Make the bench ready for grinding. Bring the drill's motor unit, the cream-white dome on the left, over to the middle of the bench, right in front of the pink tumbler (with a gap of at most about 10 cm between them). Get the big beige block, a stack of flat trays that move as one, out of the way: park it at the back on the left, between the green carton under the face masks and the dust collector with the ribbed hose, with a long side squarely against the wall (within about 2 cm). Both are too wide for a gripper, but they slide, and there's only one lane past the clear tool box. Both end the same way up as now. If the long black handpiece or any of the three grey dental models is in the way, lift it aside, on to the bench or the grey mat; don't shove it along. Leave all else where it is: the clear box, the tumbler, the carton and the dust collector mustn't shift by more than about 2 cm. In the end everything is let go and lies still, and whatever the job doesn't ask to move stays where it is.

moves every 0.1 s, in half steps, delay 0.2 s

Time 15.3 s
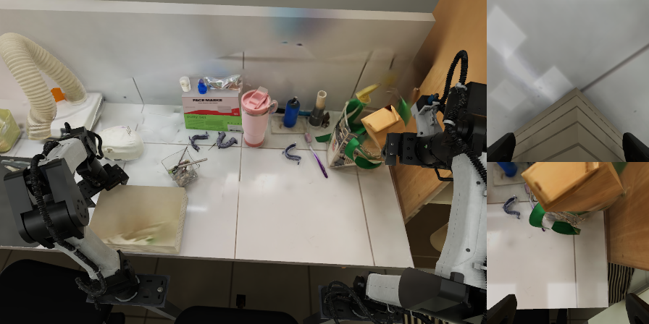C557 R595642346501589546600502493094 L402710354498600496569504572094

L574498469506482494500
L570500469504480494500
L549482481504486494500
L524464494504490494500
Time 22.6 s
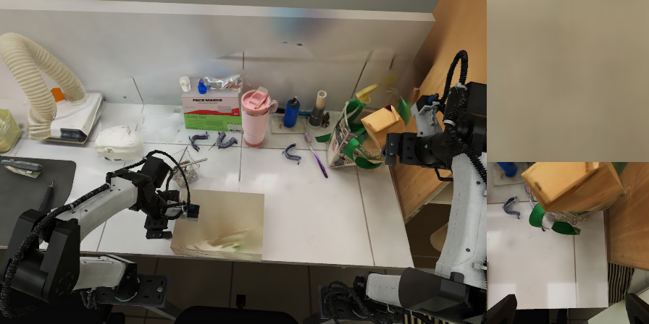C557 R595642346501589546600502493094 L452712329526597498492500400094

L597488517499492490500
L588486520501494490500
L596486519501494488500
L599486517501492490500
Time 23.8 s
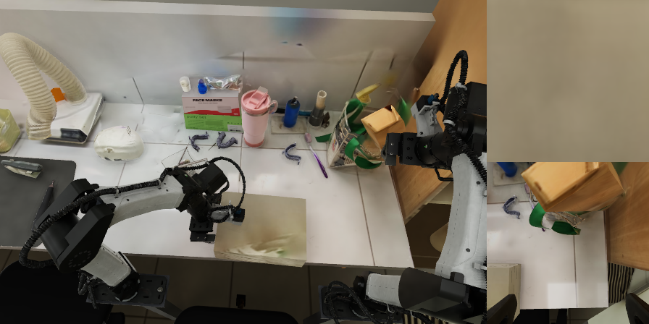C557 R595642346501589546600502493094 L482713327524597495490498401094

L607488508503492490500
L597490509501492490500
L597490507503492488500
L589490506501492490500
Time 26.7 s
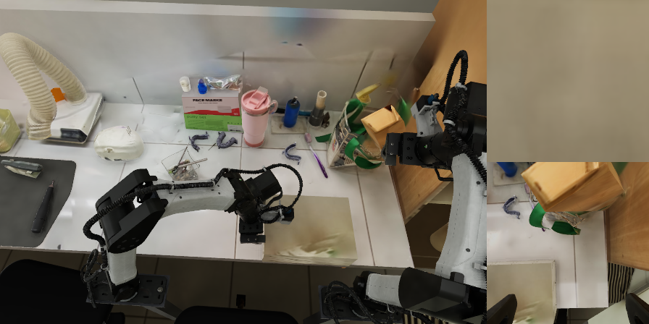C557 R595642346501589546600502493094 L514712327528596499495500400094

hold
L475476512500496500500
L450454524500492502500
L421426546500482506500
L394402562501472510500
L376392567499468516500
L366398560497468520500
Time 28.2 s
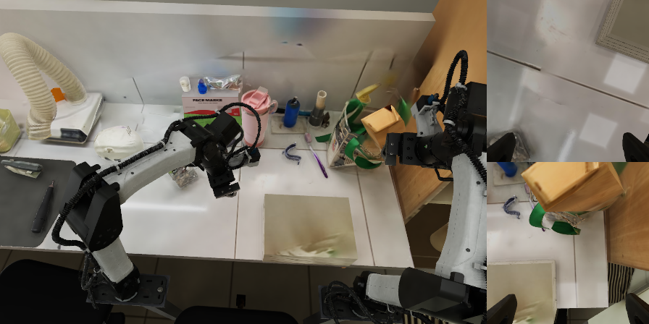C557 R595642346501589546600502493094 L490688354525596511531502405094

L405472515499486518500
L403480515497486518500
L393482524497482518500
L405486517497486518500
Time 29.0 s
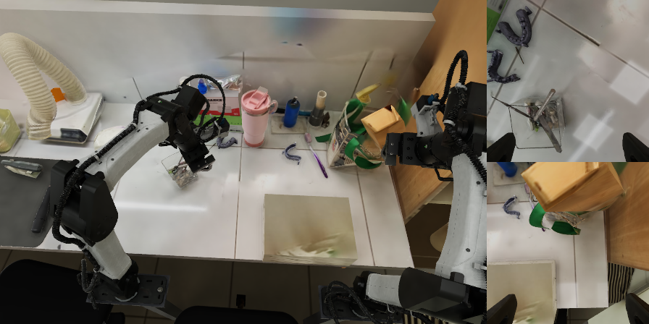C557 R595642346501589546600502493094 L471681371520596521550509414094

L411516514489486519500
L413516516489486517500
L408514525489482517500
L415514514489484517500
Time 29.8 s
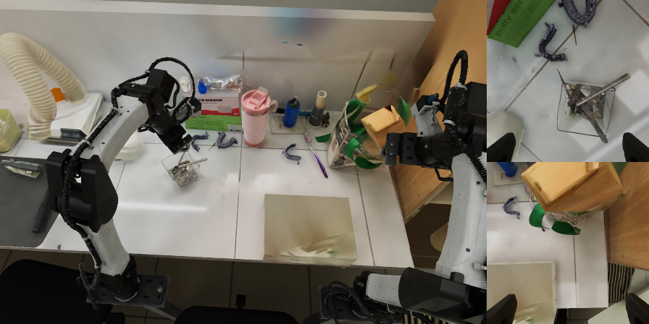C557 R595642346501589546600502493094 L453681386513595527565512425094

L421518514491484513500
L421520518491484513500
L412522528493480513500
L421520520493484511500
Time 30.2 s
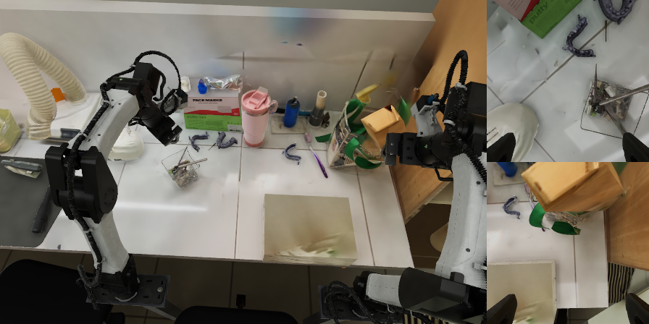C557 R595642346501589546600502493094 L443681393510595529572514432094

L423522519493484511500
L424524525495482510500
L416526536497478508500
L425526523497482508500
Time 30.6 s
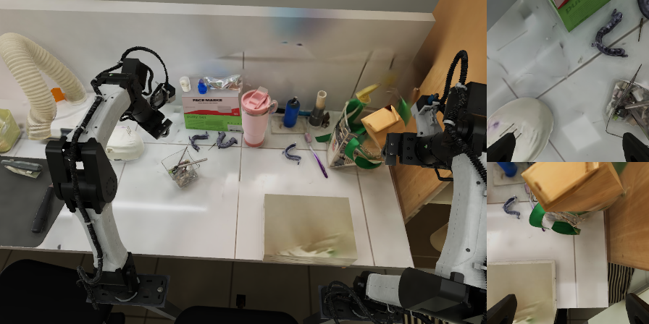C557 R595642346501589546600502493094 L434683400506595531578515439094

L425528523497480508500
L424530527499478508500
L416532538498474506500
L426532525496478506500
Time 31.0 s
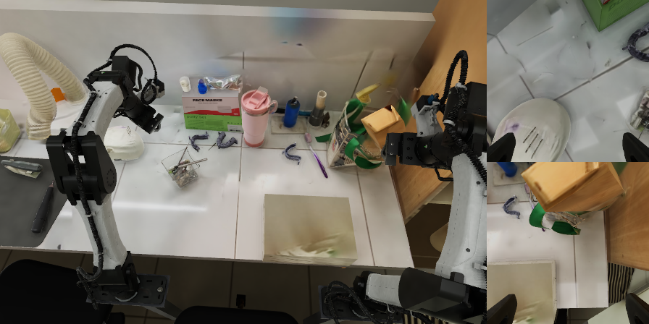C557 R595642346501589546600502493094 L425686409503594534583517446094

L426534525496476506500
L431532523498478506500
L432532525498478504500
L433532519496478504500
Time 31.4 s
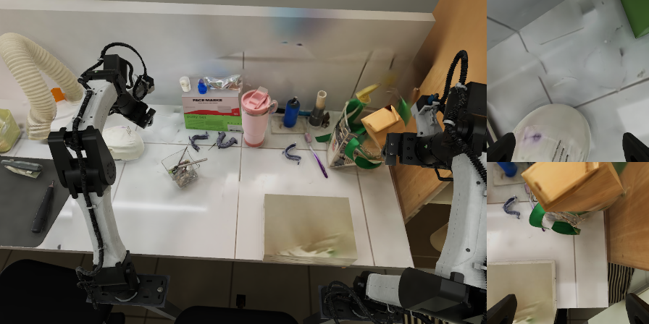C557 R595642346501589546600502493094 L416690416500593537587518455094

L443528510496482504500
L452524503494484504500
L458522499494486506500
L460520499494488506500
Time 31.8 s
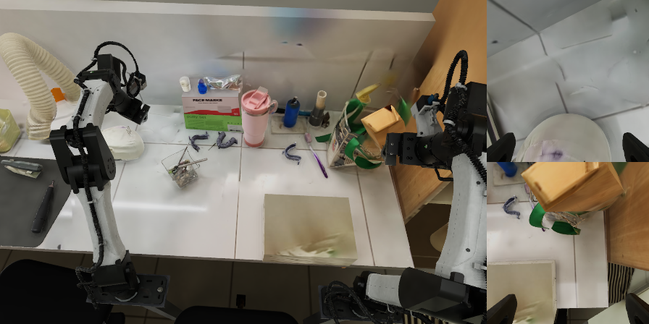C557 R595642346501589546600502493094 L410693421498592539590518461094

L460522495492488507500
L460522495492488505500
L460522495492488505500
L461524491492488505500
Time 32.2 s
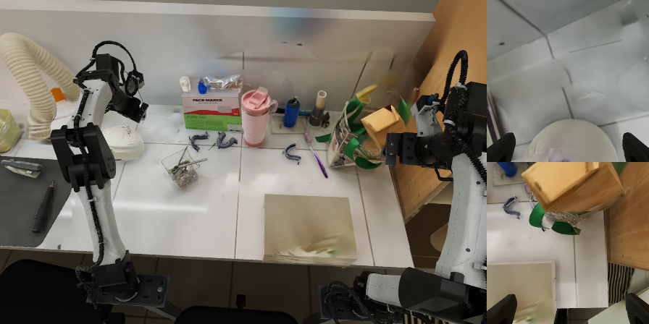C557 R595642346501589546600502493094 L408694424497591541591519464094

L463524489492488505500
L469520486490490505500
L471520484490490505500
L475518482490492507500
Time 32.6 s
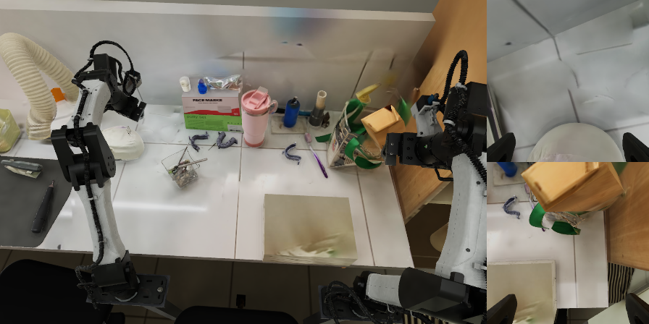C557 R595642346501589546600502493094 L406695426497591541592519466094

L474520478488492507500
L474520478488492505500
L476518478488492505500
L479518479490494505500
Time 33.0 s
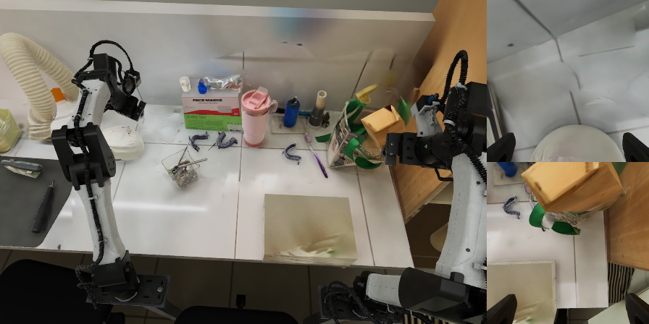C557 R595642346501589546600502493094 L406695426496591542592519467094

L485518481490496503500
L495516482490498501500
L501516484492500501500
L505514488492500499500
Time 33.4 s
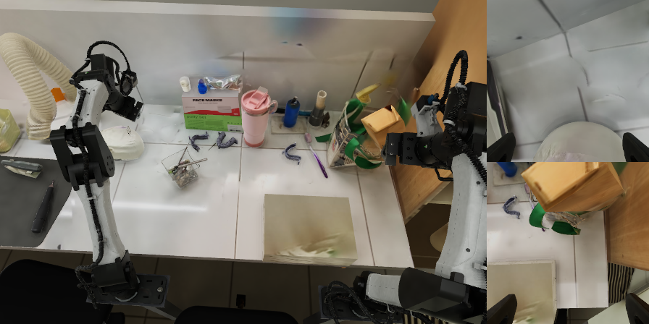C557 R595642346501589546600502493094 L402696425493591541593521470094

L505510492
L506506494
L504502498
hold
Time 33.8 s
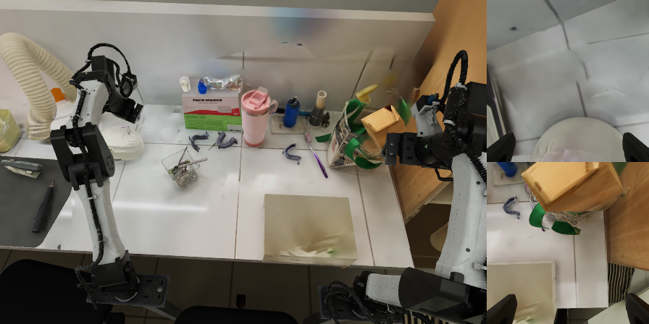C557 R595642346501589546600502493094 L402697424493592538593520469094

L502496502
L502496502
L502496502
L502496502
L502496502
L500496502
L500496502
hold
L500528502496500500500
L500556500490500499500
L500562500488500499500
L495568488486500499500
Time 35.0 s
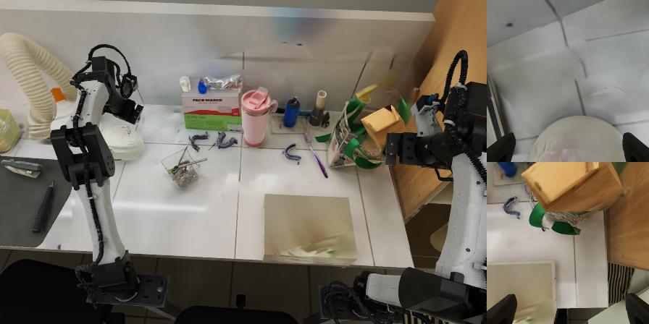C557 R595642346501589546600502493094 L402698423493593536593519469094

L490556479488500501500
L485532465492498499500
L481518455492498499500
L474494450488490497500
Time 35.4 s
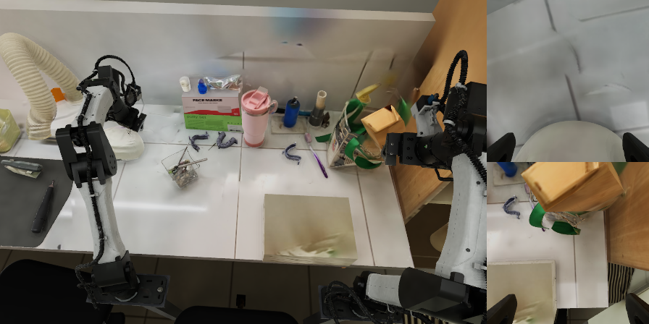C557 R595642346501589546600502493094 L403709420495596527593515467094

L469480436479482493500
L465484406467472490500
L463486380455462487500
L464490358447458488500
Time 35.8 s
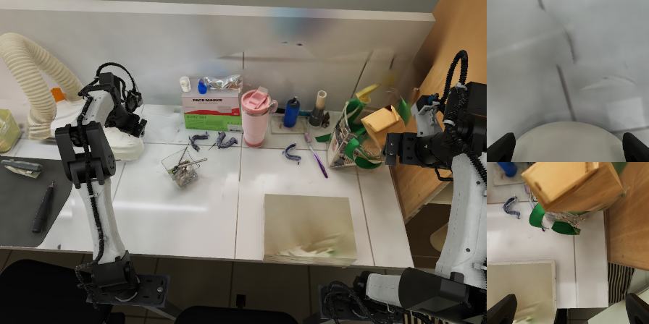C557 R595642346501589546600502493094 L402713418496597525594512469095

L471494344441456488500
L478496335439458490500
L486496331437462492500
L494498326435472495500
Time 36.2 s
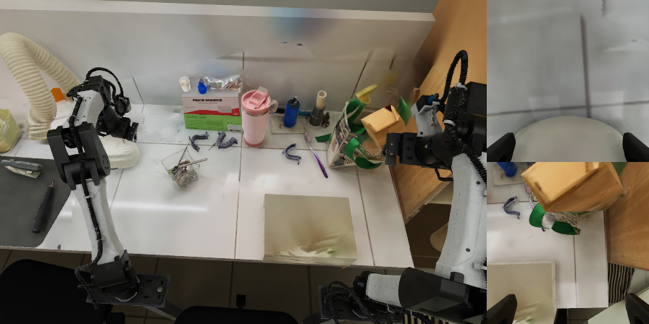C557 R595642346501589546600502493094 L397712408497599512599504485095

L502494356446482496500
L504494355446488496500
L505494369450492496500
L500492364452482495500
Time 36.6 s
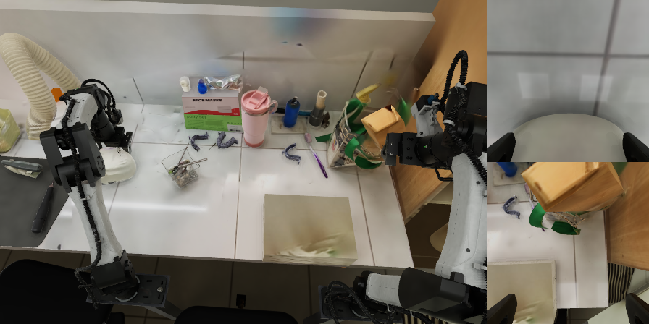C557 R595642346501589546600502493094 L395713395498600495600502497095

L496490356451470493500
L492486354455458491500
L490484360457450491500
L495480372463446489500
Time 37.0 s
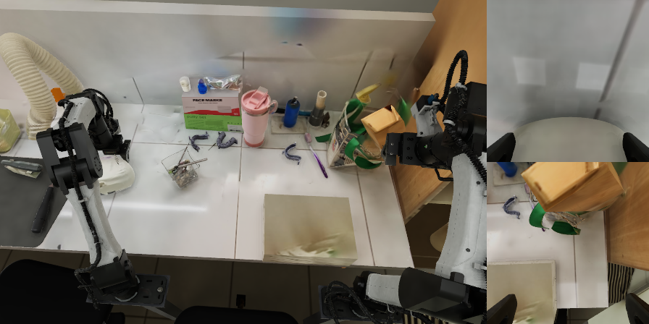C557 R595642346501589546600502493094 L394715385500599484600501505095

L500474386467444490500
L507472395473444490500
L513470401477444490500
L517468405481442489500
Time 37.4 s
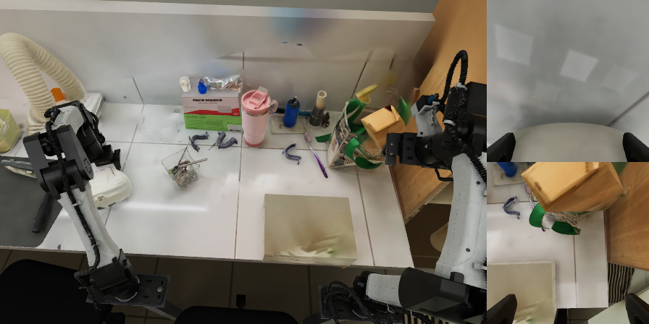C557 R595642346501589546600502493094 L390716374507597475595501531095

L520468412485442489500
L523468422489442491500
L523468430493442490500
L528470436493442490500
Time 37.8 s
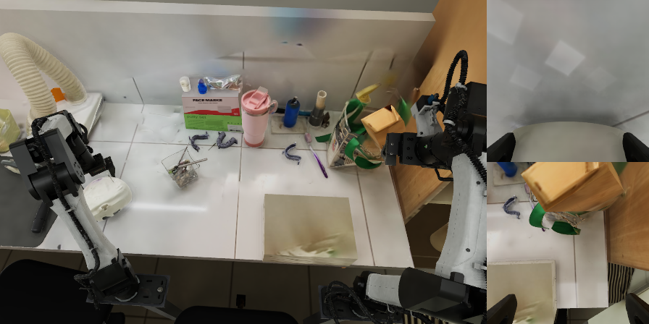C557 R595642346501589546600502493094 L389716364516595473583502555095

L532474438493442490500
L538476439493442488500
L544476439493440486500
L552476440495440484500
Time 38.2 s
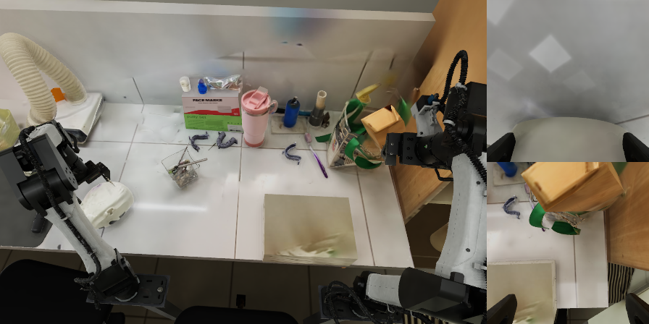C557 R595642346501589546600502493094 L388715357522595478565502576095

L558478444497440484500
L566478445497440484500
L573478449497440486500
L579478454499444486500
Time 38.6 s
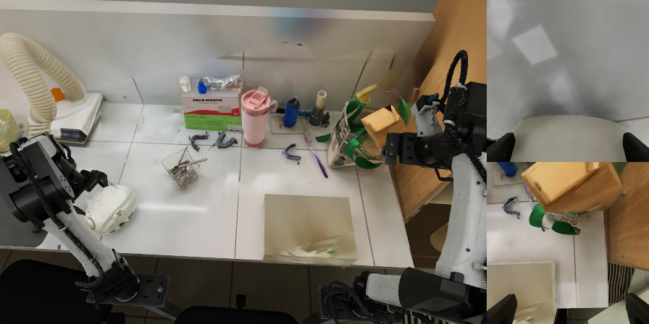C557 R595642346501589546600502493094 L391715350528595486539502592095

L581480460499448486500
L596482471499458486500
L609484478499470486500
L595484487499482486500
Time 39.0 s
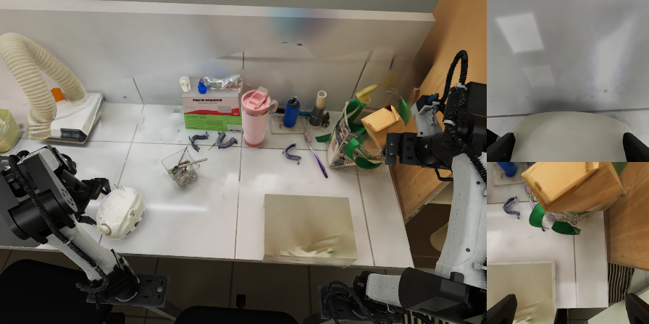C557 R595642346501589546600502493094 L398714344530595493515502599095

L601484489501488482500
L603486487501490484500
L599488487501492486500
L609488484501494484500
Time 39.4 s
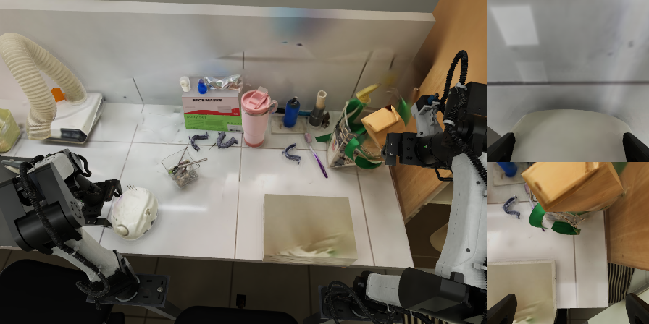C557 R595642346501589546600502493094 L408713343530595495510502599095

L611488484499492484500
L601490483499492484500
L605488483499492484500
L605490483497492484500
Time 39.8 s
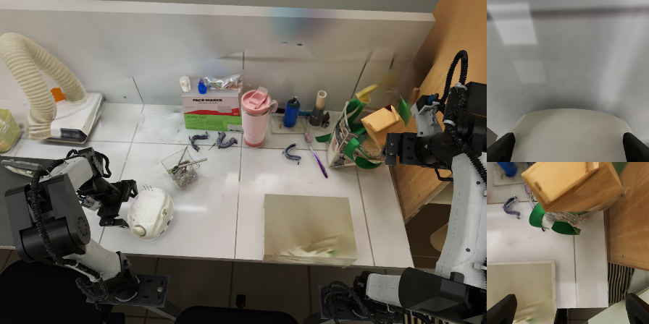C557 R595642346501589546600502493094 L423713343530595496510501599095

L597490483499492486500
L601490483499492484500
L603492483497492486500
L593490485499492486500
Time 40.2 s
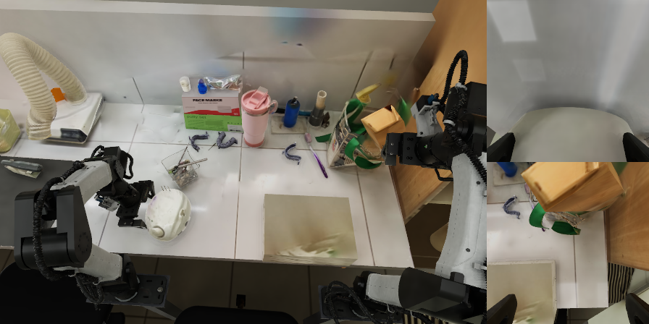C557 R595642346501589546600502493094 L435713342530595496510502600095

L591490486499492484500
L581492486499492486500
L575490489499494486500
L569490489501494486500
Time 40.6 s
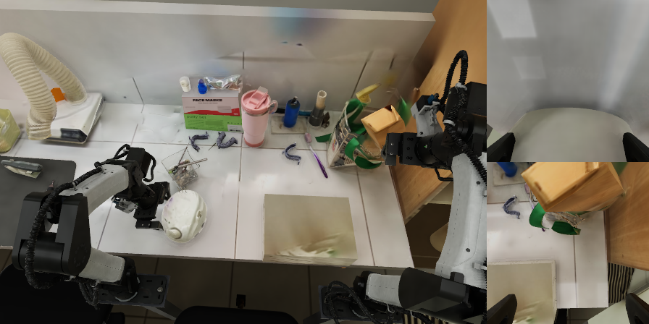C557 R595642346501589546600502493094 L446713341530595495509502600095

L551490490501494488500
L546490493501496488500
L542490493501498488500
L542490493503500488500
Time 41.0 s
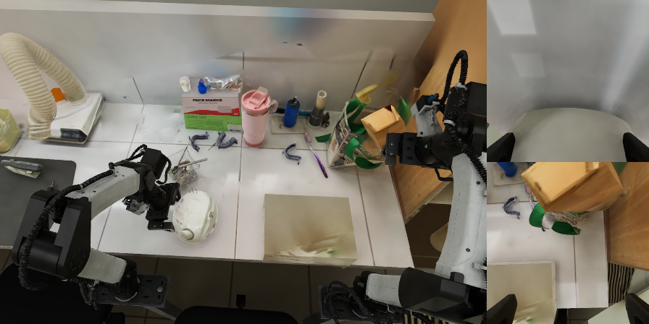C557 R595642346501589546600502493094 L453713340531595495507503600095

L540490495503500488500
L540490495503500488500
L538490495501500488500
L540492495501502488500
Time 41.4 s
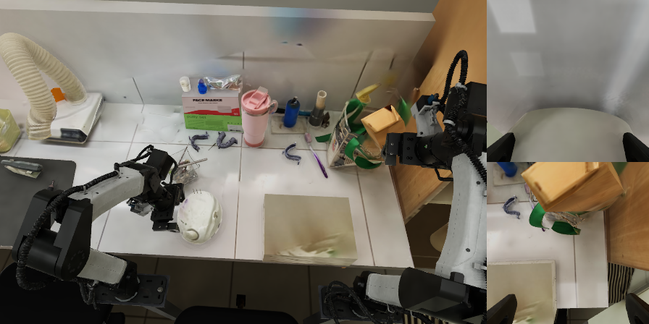C557 R595642346501589546600502493094 L456713339531595495506504600095

L534492496501502488500
L530490496501504488500
L526492496501504488500
L524492496501504488500
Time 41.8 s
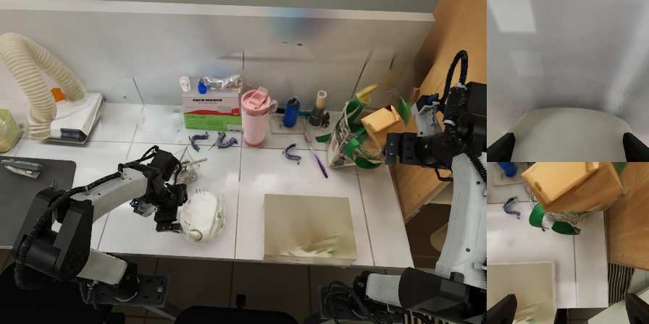C557 R595642346501589546600502493094 L458713339531595495505504600095

L524492496501504488500
L524492496501504488500
L522492496501504490500
L518492497501504490500
L512494497501502492500
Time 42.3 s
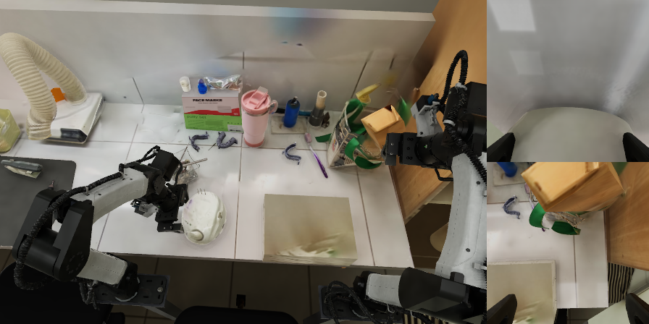C557 R595642346501589546600502493094 L459713339532595495505503600095

L506496498
L502496498
hold
hold
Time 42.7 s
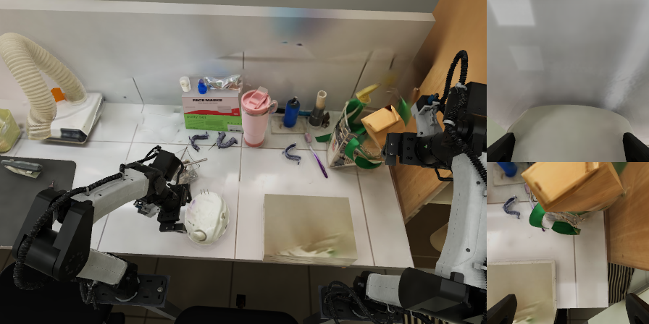C557 R595642346501589546600502493094 L462712339536593495506503600095

hold
hold
L496500500
L496500500
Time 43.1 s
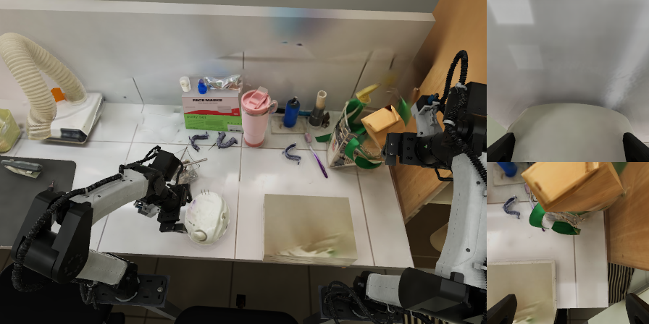C557 R595642346501589546600502493094 L462712339536593495506503600095

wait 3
L480482503504502502500
L464464503506504504500
L443464490512510505500
L426476475515516511500
L413494458517522515500
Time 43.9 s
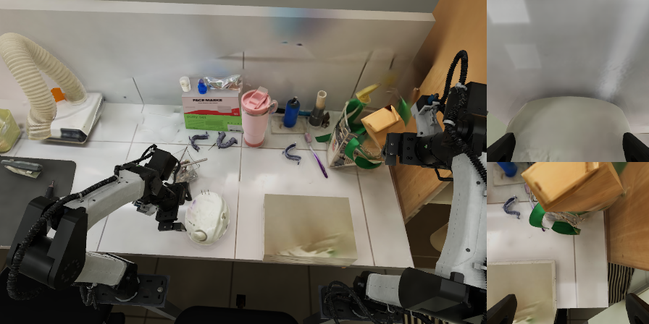C557 R595642346501589546600502493094 L460707340539592501508496600095

L402512441515528519500
L412518442510526521500
L419516438512528523500
L423516429514532525500
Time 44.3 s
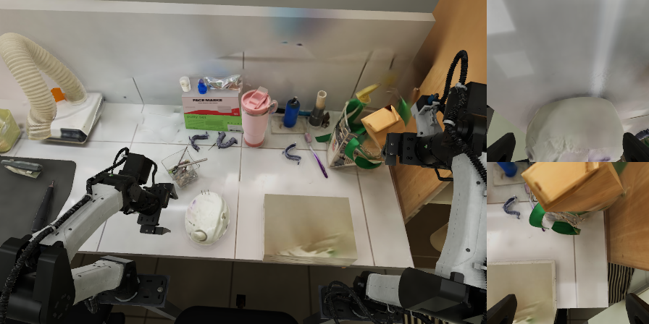C557 R595642346501589546600502493094 L450704337539592511515482597095

L436518438508524522500
L457518453514560527500
L474518470520598533500
L478518475531628538500
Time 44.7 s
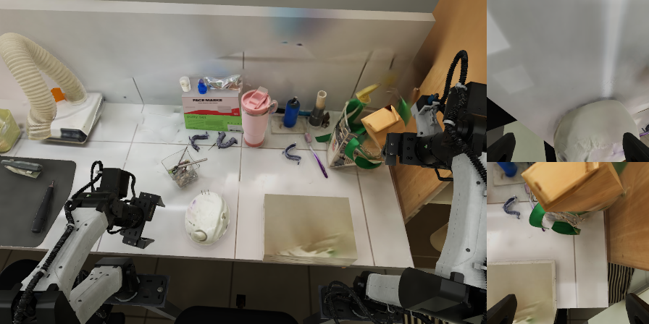C557 R595642346501589546600502493094 L442703330536591519527470591095

L479516479539642539500
L479516481541650541500
L479516481543654541500
L479516483545656541500
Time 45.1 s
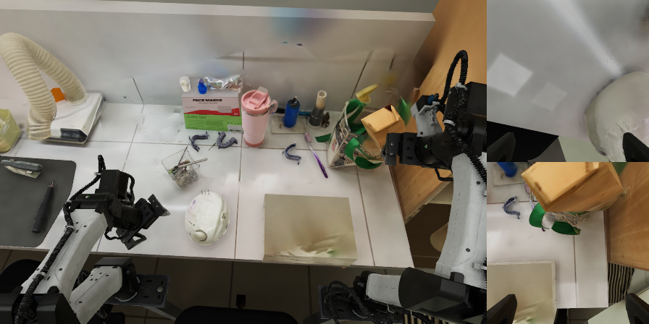C557 R595642346501589546600502493094 L443703328535592518575461554095

L479516483545656541500
L496516468535620538500
L511516455526582532500
R498512496498492496500 L537514451524552528500
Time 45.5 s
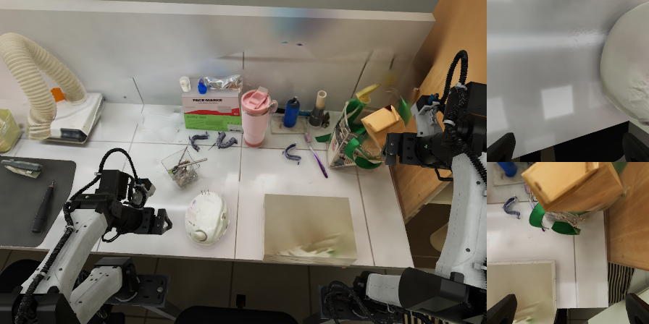C557 R595642346501589546600502493094 L442704326534592518593470479095

R497522490494482494500 L549514458522532527500
R497522490494482494500 L528516476512510523500
R495528486493474490500 L526520496514496523500
R493538480491464489500 L533520516522488523500
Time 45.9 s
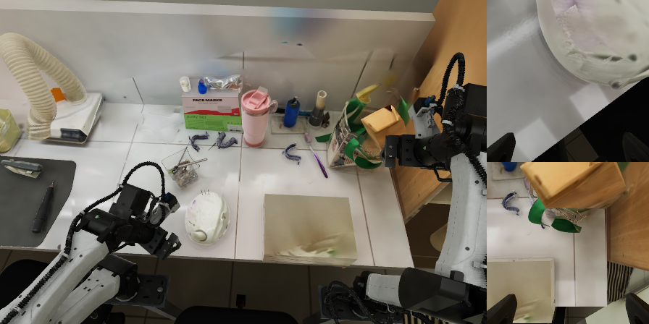C557 R595644346501590544600501496094 L452705315534592519577484438095

R493532482493470490500 L531516520521490519500
R493532484495464490500 L531526538521482513500
R493534484497458490500 L528536556521474509500
R490544479495450490500 L537530566519480507500
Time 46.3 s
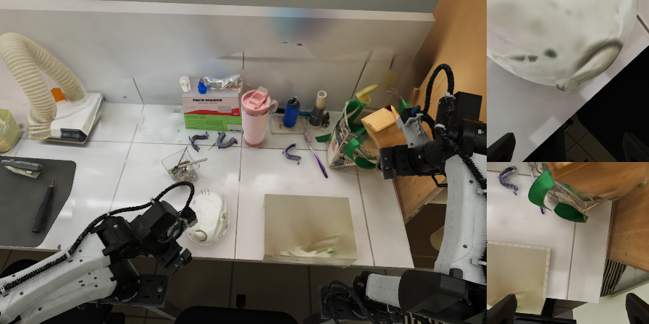C557 R594650343499593537599497510094 L459708311529594519571492430095

R490548479493448490500 L544514577516484505500
R489548481495446490500 L549496595518484499500
R489548481495444492500 L556484606518486497500
R489544481498448494500 L567472620522488492500
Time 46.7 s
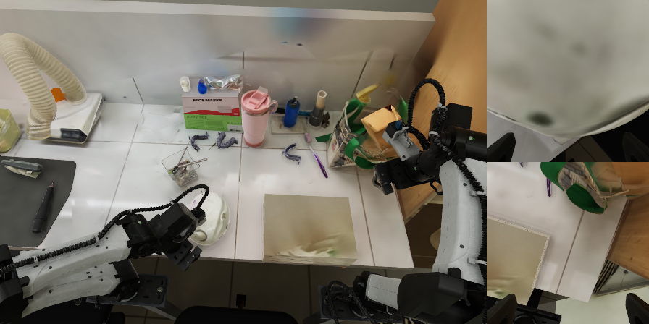C557 R593659339495596529594494534094 L463716315521596519574497433095

R491540483498450494500 L571474619520494495500
R491532487500458496500 L562478610520496495500
R491530487500460498500 L567476622524494492500
R491532485500460500500 L571474629525494490500
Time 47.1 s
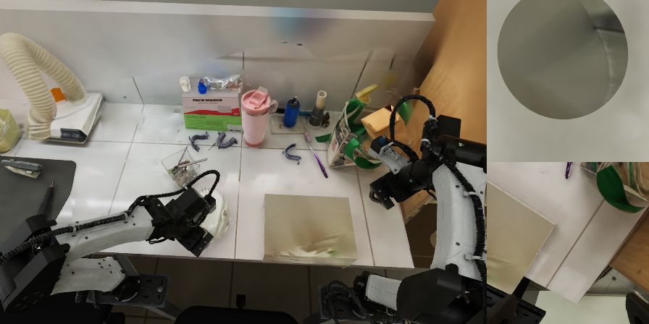C557 R592666337493597523584493554094 L470716323520597517576496435095

R489532483500462500500 L573472629525494490500
R489534483500460500500 L576472635527494490500
R487534483500460502500 L578472635527496490500
R489532483498462502500 L573474631526496492500
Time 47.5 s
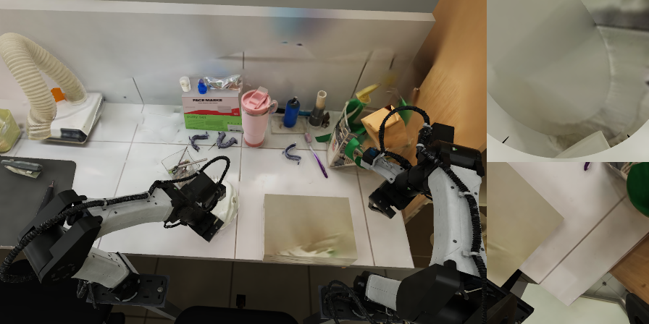C557 R592672335491598519573494568094 L476716333519597517577496436095

R489534481498462502500 L574476633526496492500
R489536481498460504500 L572478633524496492500
R486536479498462504500 L565480626524494492500
R487536481498462506500 L563482626522494494500
